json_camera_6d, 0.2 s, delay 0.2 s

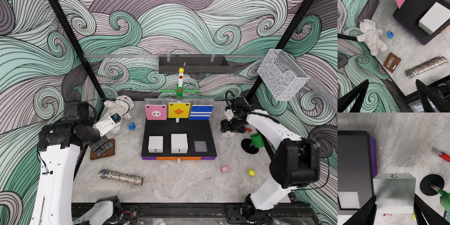R 338 101 797, 0 44 90, 100 -1 1, 68. L -279 100 587, -5 19 98, 65 75 -11, 97. Camera 792, 0 -65 -76
{"right": {"position": [0.338, 0.101, 0.797], "rotation": [-0.016, -0.900, 0.435, 1.000, -0.012, 0.011], "gripper": 0.068}, "left": {"position": [-0.279, 0.100, 0.587], "rotation": [0.757, -0.634, 0.157, 0.651, 0.750, -0.113], "gripper": 0.097}}

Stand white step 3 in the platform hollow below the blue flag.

{"right": {"position": [0.305, 0.126, 0.749], "rotation": [0.002, -0.885, 0.465, 1.000, -0.013, -0.028], "gripper": 0.060}, "left": {"position": [-0.279, 0.100, 0.587], "rotation": [0.758, -0.633, 0.157, 0.651, 0.751, -0.113], "gripper": 0.097}}
